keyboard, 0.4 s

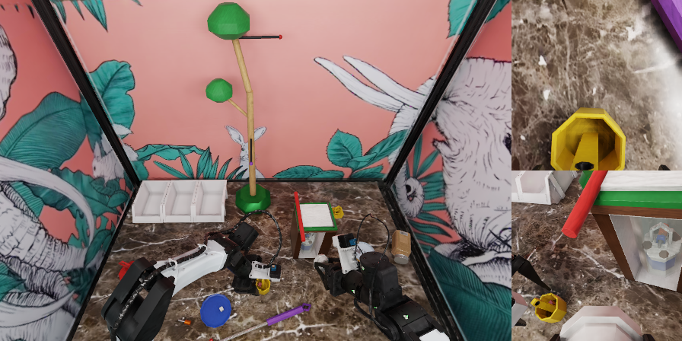R 183 691 313, -47 54 70, 88 30 37, 45. L -4 831 315, 45 89 -9, -20 0 -98, 64. Camera 882, -1 71 70, 100 1 0

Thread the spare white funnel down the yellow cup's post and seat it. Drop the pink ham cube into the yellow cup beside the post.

R> a44 r34 s18 k12 q13 j19 x45 L> a23 r30 s8 i1 l2
